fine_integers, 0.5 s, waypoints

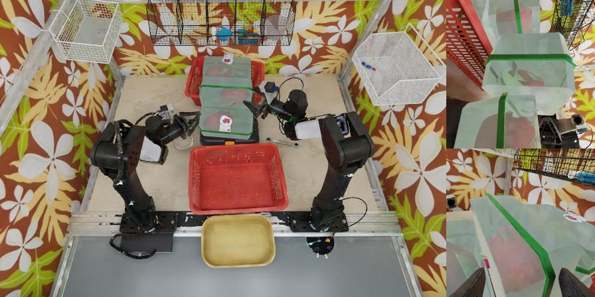R 436 -73 194, 55 84 -2, 83 -54 14, 68. L 376 136 142, 63 -78 -6, -7 -13 99, 41. Camera -185 27 887, 49 1 -87, 0 -100 -1
43639,-7274,19402,-16106,-10148,-17015,6827,37604,13559,14175,16038,4466,6230,4145

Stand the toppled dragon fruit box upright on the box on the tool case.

44158,-7158,18524,-16373,-10189,-16845,4807,37108,13265,13307,16262,4507,5748,3604
